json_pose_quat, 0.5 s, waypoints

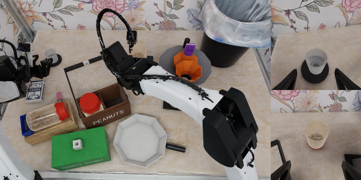R 459 27 155, 82 -7 -57, -8 -100 2, 93. L 536 432 63, 92 -25 -31, -27 -96 0, 70. Camera 3 -1 710, 51 3 -86, 3 -100 -2
{"right": {"position": [0.459, 0.027, 0.155], "rotation": [0.027, 0.886, -0.029, 0.462], "gripper": 0.093}, "left": {"position": [0.536, 0.432, 0.063], "rotation": [0.078, 0.802, -0.109, 0.582], "gripper": 0.070}}

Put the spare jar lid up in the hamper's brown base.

{"right": {"position": [0.491, 0.030, 0.128], "rotation": [0.056, 0.864, -0.094, 0.492], "gripper": 0.094}, "left": {"rotation": [0.079, 0.803, -0.109, 0.581]}}
